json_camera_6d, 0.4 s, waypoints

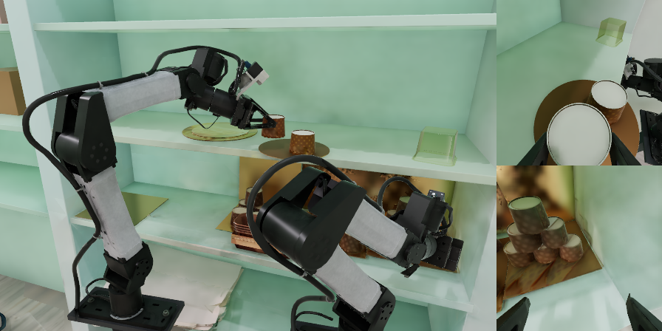R 409 175 792, 60 14 79, 76 21 -61, 90. L 49 -107 835, 93 31 19, 8 32 -94, 53. Camera 553, 0 -94 -34
{"right": {"position": [0.409, 0.175, 0.792], "rotation": [0.250, -0.968, -0.024, 0.762, 0.212, -0.612], "gripper": 0.090}, "left": {"position": [0.049, -0.107, 0.835], "rotation": [0.354, -0.894, -0.274, 0.080, 0.321, -0.944], "gripper": 0.053}}

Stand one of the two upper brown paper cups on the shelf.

{"right": {"position": [0.409, 0.175, 0.792], "rotation": [0.250, -0.968, -0.025, 0.762, 0.212, -0.612], "gripper": 0.091}, "left": {"position": [0.049, -0.115, 0.834], "rotation": [0.342, -0.893, -0.292, 0.073, 0.335, -0.940], "gripper": 0.051}}
